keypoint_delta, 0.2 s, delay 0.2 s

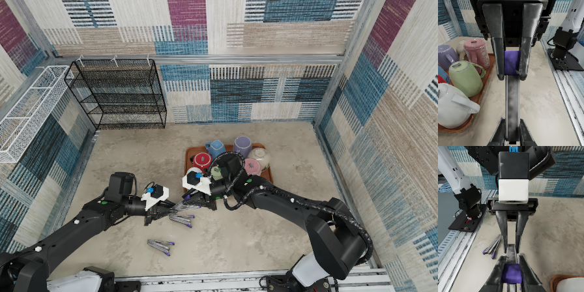R -114 682 343, -93 35 -13, -13 2 99, 17. L -161 730 335, 91 40 11, 13 -3 -99, 16. Camera 883, -1 77 64, 100 2 0

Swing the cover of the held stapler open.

R463489496490468505491465496 L501498500499499517503498485
